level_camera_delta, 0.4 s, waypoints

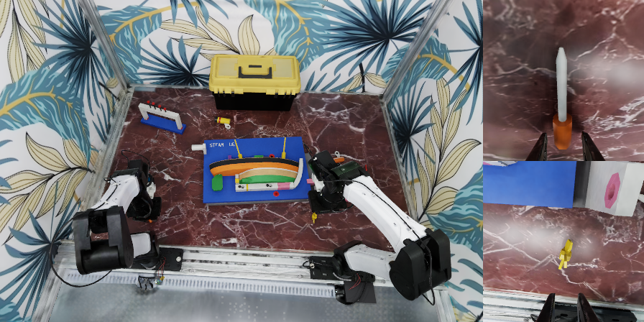R 255 876 326, 0 100 2, 99 0 11, 19. L -303 960 322, 0 99 -13, 100 0 6, 30. Camera 979, 1 87 50, 100 -1 0

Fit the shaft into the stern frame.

R500500500500500500501 L499502503502500501499
